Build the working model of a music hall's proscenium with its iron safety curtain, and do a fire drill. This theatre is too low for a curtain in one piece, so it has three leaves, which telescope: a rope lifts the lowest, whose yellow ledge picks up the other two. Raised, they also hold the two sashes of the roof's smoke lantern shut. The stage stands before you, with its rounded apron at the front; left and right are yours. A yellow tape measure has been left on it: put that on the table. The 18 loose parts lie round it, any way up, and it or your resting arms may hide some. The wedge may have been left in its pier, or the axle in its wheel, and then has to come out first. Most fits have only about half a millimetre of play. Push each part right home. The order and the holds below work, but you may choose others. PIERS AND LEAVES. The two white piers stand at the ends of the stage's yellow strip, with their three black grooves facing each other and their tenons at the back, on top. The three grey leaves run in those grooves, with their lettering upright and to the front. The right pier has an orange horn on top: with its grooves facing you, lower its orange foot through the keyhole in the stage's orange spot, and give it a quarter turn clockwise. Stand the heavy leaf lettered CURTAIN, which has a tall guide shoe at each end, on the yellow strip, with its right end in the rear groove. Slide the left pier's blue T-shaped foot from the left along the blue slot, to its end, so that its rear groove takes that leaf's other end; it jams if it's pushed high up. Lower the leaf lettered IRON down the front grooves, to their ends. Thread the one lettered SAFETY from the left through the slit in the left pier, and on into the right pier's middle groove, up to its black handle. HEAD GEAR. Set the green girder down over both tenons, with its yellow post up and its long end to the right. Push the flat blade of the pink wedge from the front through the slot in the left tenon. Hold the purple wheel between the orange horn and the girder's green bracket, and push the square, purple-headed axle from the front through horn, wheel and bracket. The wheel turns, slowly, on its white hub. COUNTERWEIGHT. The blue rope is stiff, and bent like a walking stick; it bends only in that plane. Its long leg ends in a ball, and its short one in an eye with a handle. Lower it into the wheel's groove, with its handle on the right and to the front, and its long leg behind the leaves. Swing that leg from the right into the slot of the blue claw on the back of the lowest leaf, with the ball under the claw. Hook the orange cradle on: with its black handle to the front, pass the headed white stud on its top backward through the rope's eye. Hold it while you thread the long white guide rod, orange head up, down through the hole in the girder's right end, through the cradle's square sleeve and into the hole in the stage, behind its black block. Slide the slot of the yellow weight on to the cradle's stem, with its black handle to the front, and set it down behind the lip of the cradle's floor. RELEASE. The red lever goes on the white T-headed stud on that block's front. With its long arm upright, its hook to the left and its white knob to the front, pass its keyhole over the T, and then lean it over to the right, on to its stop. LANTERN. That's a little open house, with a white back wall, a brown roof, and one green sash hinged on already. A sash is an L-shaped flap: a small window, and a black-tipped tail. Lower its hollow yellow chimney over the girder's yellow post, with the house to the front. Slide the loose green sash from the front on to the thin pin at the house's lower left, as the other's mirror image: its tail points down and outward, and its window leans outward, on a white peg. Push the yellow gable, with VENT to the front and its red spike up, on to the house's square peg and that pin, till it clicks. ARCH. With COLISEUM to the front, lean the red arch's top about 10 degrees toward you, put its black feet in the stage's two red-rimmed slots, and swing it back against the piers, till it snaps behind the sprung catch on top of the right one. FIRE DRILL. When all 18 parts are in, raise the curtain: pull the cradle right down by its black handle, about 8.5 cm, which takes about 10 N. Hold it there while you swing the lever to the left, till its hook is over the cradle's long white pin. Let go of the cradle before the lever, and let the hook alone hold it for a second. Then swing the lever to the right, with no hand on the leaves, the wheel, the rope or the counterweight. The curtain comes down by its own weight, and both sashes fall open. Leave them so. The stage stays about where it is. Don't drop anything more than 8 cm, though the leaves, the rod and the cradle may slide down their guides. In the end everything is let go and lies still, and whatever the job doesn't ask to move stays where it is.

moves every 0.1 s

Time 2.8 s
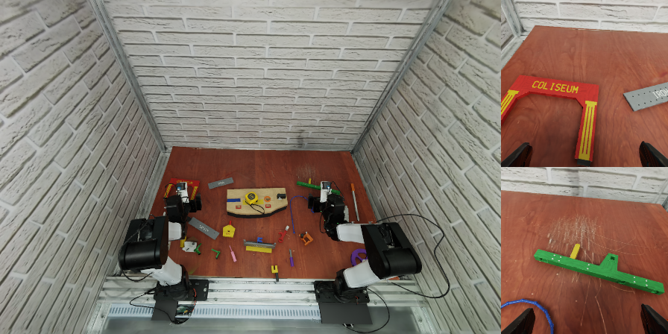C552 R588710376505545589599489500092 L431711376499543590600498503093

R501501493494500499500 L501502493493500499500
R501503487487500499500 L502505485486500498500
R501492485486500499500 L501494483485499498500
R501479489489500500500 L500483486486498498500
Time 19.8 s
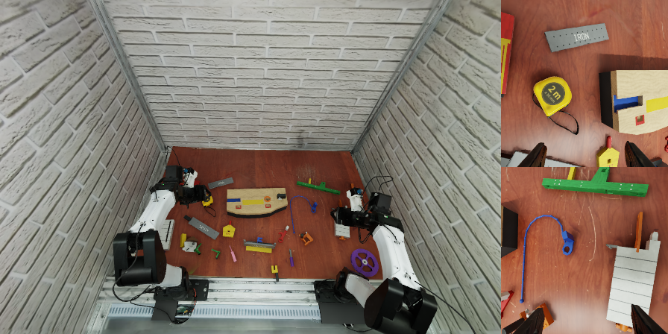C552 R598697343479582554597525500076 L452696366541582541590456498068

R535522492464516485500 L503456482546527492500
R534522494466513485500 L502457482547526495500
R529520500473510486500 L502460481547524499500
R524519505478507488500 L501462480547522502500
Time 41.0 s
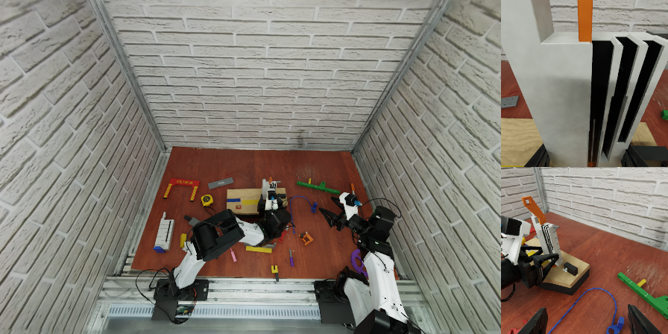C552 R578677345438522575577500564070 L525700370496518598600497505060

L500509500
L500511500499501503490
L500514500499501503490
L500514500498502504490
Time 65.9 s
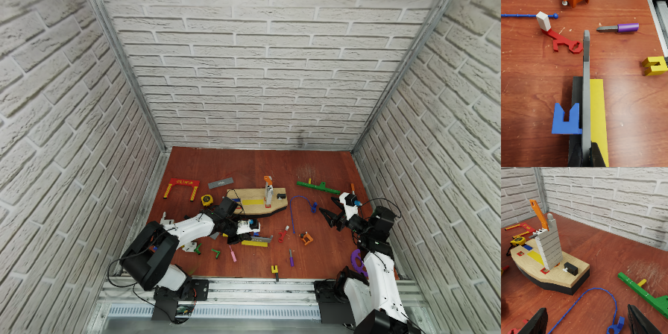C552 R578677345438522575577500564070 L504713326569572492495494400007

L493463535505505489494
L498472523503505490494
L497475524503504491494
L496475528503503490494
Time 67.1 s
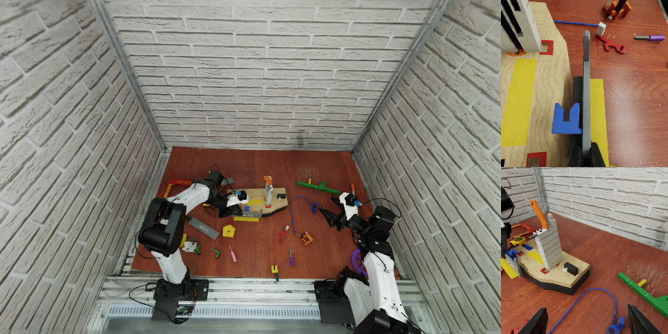C552 R578677345438522575577500564070 L495707349573567489497487401007

L495486560515493495494
L494487564519493496494
L499488567523493497494
L502489569526493498494
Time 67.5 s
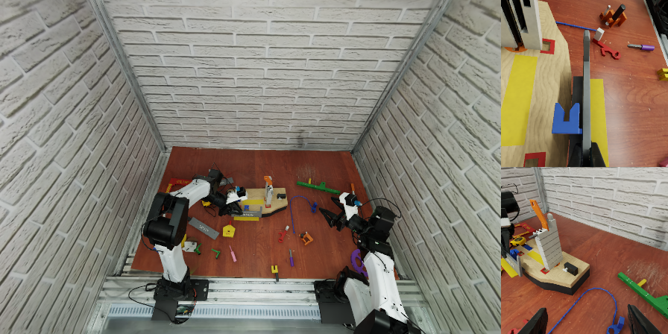C552 R578677345438522575577500564070 L495706350575564482498475403007

L504491571529493499494
L506492573531494499494
L506491573533494499494
L505490572534495498494
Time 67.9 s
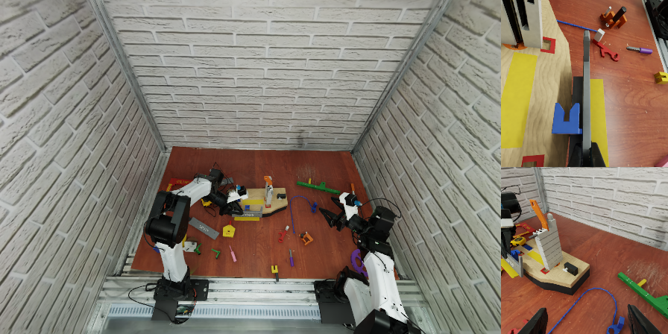C552 R578677345438522575577500564070 L495707350575563480500470405007

L504490572535495498494
L504489572535495498494
L504490572535495498494
L504490572535495498494
L504490572535495498494
L504490572536495498494
L503490572536495498494
L503489572536495498494
L504489572536496498494
L504490572536495498494
L504489572536495498494
L500500500500500500494
hold
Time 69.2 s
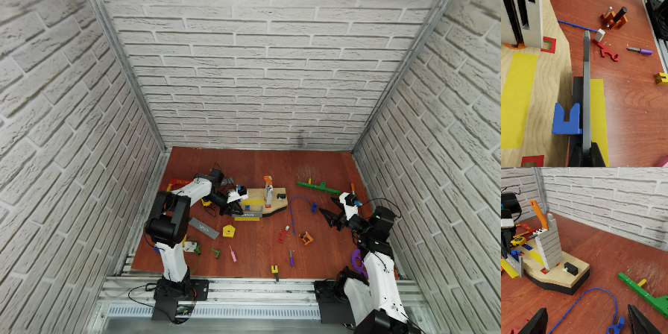C552 R578677345438522575577500564070 L495707350574564480500469405007

L499501502
L500500503
L500500503
L501495498506498498494
L501490492512496497494
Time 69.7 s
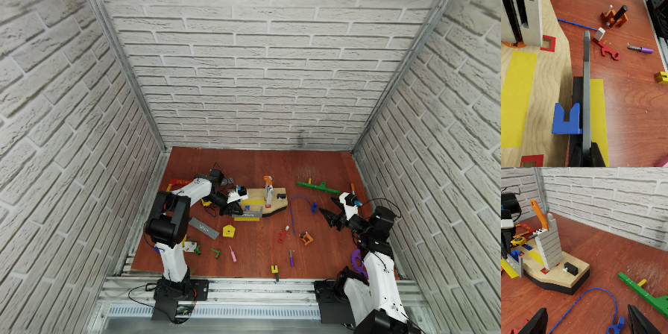C552 R578677345438522575577500564070 L495707349575564481501471404007

L501482492519496497494
L501474494522496498494
L502469509523497497494
L504466523524498496494
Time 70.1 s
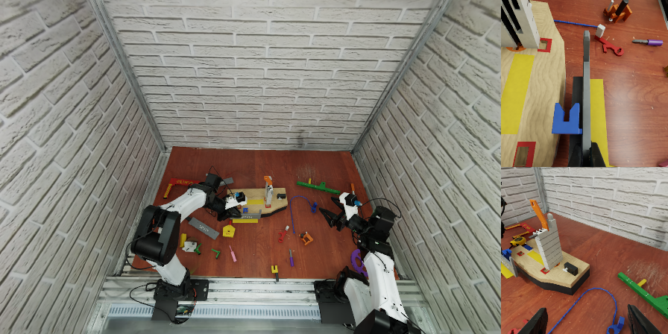C552 R578677345438522575577500564070 L494705346573568493504486401007

L503473534519499495494
L503480537514499496494
L503482543511500495494
L503486545509500495494
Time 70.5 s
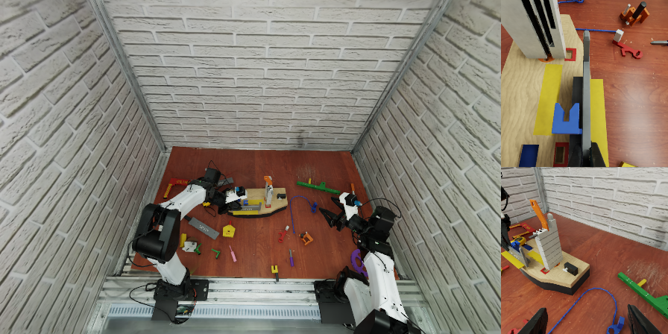C552 R578677345438522575577500564070 L494702355573568501505497400007

L503487533507501495494
L504490526506501495494
L506490522505501495494
L506490521505501495494
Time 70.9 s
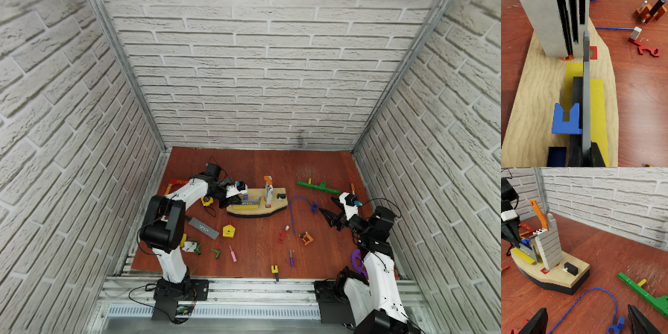C552 R578677345438522575577500564070 L494704362573568502505498400007

L508490520505501495494
L509490517506501495494
L511489516506502495494
L511489515506501495494
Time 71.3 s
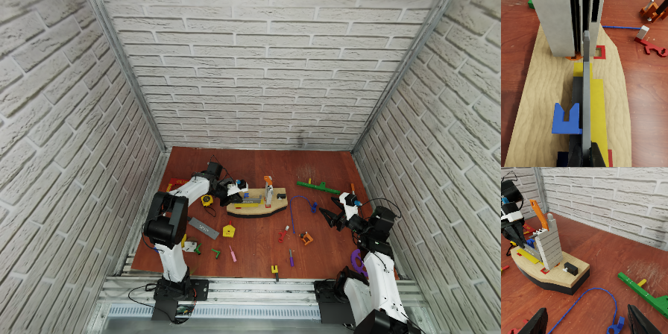C552 R578677345438522575577500564070 L495706365574568502505498400007

L511491514505501495494
L511492513505501496494
L512494512505501496494
L513495511505500496494
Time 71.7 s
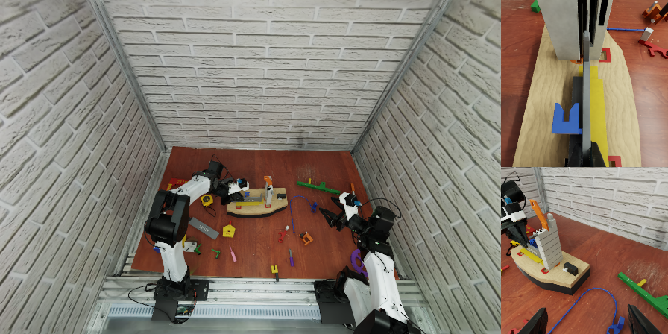C552 R578677345438522575577500564070 L496706367574567502504499400007

L511495509504500496494
L509494508503500497494
L506494507503500497494
L506494506502500497494
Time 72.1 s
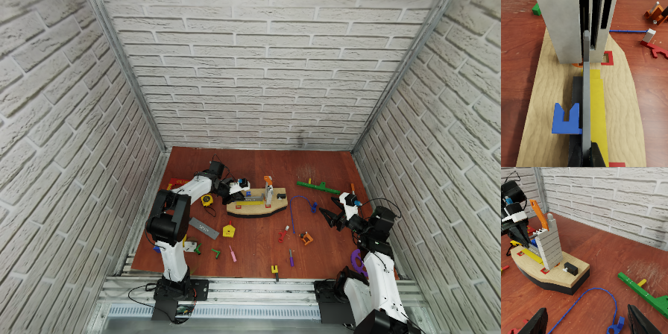C552 R578677345438522575577500564070 L497706367575566503504500400007

L506494506502500497494
L506494506502500497494
L505494506502500498494
L504494505502500498494
L503494504
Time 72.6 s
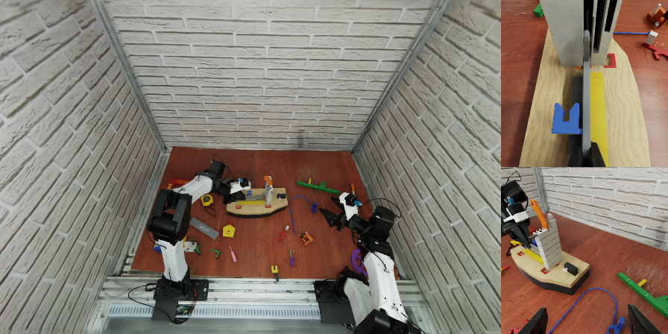C552 R578677345438522575577500564070 L498706368575566503504500400007

L502494503
L501494502
L501494502
L501495501
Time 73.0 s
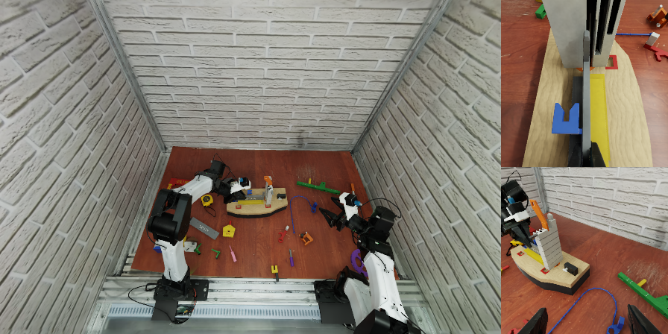C552 R578677345438522575577500564070 L498706369576565504504501400007

L501496500
L500497500
L500497499
L500497499
L501497499
L500497499
L500497499
L500497499
L501498499
L501497499
L501498499
L502499497
L503501496500500498494
L503501496
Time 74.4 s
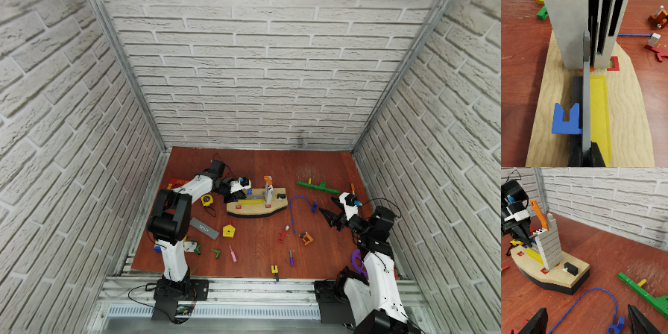C552 R578677345438522575577500564070 L499706370576565505504502400007

L502501495
L501502494
L500501494
L500501494
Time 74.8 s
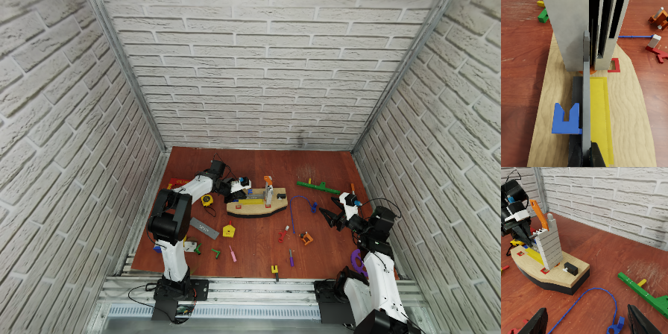C552 R578677345438522575577500564070 L499705370576564505504503400007

L500502494
L500502495
L501501497
hold
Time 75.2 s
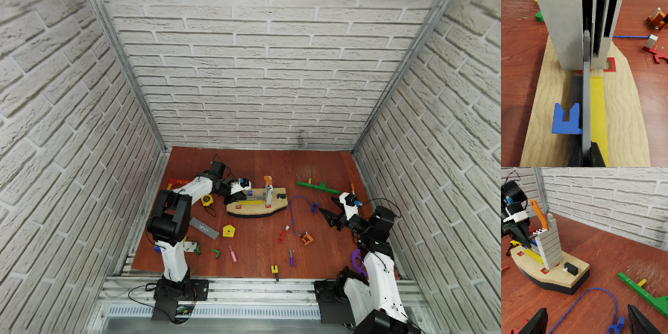C552 R578677345438522575577500564070 L499706368577564504504501400007

hold
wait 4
L501501500
L503502500
L504501501
